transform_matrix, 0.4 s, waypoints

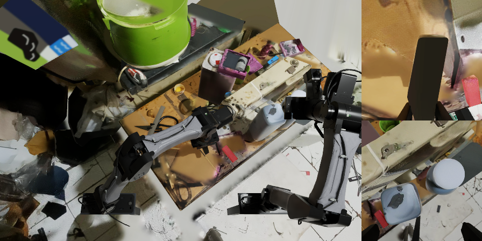R 277 -355 313, 51 0 -86, -1 -100 0, 92. L 224 -65 80, 0 -8 -100, 26 -96 7, 27. Camera -74 31 1054, 38 -1 -93, 0 -100 1
right matrix: 0.859 -0.012 0.511 0.277 -0.011 -1.000 -0.004 -0.355 0.511 -0.002 -0.859 0.313; gripper: 0.092
left matrix: 0.966 0.260 -0.001 0.224 0.259 -0.963 -0.075 -0.065 -0.020 0.073 -0.997 0.080; gripper: 0.027

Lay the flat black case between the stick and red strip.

right matrix: 0.859 -0.011 0.512 0.277 -0.011 -1.000 -0.004 -0.354 0.512 -0.003 -0.859 0.314
left matrix: 0.800 0.598 0.052 0.185 0.601 -0.795 -0.081 -0.146 -0.007 0.096 -0.995 0.057; gripper: 0.000
